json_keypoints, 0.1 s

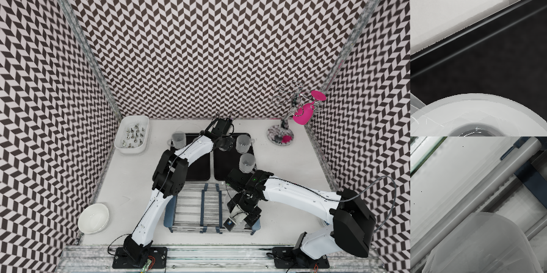R 126 -78 85, -19 18 -97, 71 71 -1, 72. L 526 -45 68, 58 -31 -76, -48 -88 0, 73. Camera -112 52 887, 63 0 -78, 0 -100 0
{"right": {"points": [148.1, -99.0, 200.6, 93.3, -110.4, 85.0, 158.0, -45.4, 84.3]}, "left": {"points": [457.2, -8.0, 159.1, 504.0, -86.5, 68.4, 548.6, -4.5, 68.5]}}

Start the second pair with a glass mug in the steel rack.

{"right": {"points": [146.9, -100.0, 219.0, 96.5, -107.7, 101.2, 160.5, -43.4, 104.7]}, "left": {"points": [456.1, -7.2, 169.5, 511.5, -66.8, 77.5, 536.4, -21.1, 77.6]}}
